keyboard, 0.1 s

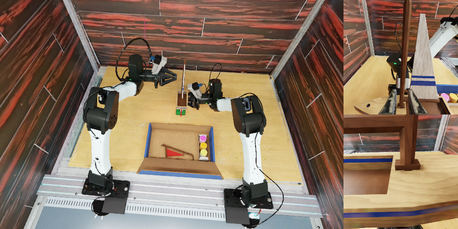R 64 788 613, -99 15 6, 7 2 100, 20. L 18 631 623, 100 1 -4, -4 -3 -100, 16. Camera 883, 1 84 55, 100 -1 0

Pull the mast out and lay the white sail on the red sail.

R> x14 L> d3
